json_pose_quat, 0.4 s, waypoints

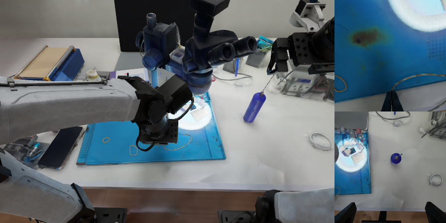R 269 -271 299, 45 1 -89, 2 -100 0, 95. L 216 30 79, 26 -9 -96, -8 -99 7, 3. Camera -83 5 552, 66 2 -75, 2 -100 -1
{"right": {"position": [0.269, -0.271, 0.299], "rotation": [0.002, -0.973, -0.008, -0.230], "gripper": 0.095}, "left": {"position": [0.216, 0.030, 0.079], "rotation": [0.042, 0.989, -0.037, 0.134], "gripper": 0.003}}

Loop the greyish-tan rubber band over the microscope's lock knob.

{"left": {"position": [0.323, 0.126, 0.125], "rotation": [0.176, 0.973, -0.077, 0.130], "gripper": 0.001}}
